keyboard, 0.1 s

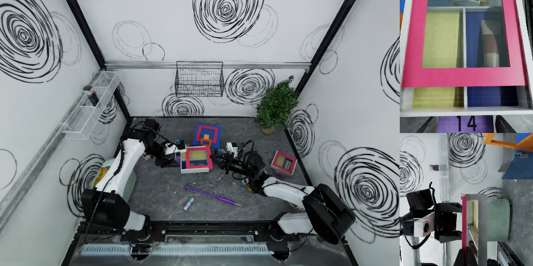R 63 656 396, -93 0 38, 0 100 -1, 4. L -100 660 384, 58 81 4, 9 -1 -100, 56. Camera 888, 0 77 64, 100 -1 0

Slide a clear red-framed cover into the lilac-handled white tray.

R> a4 f1 x4 L> x15
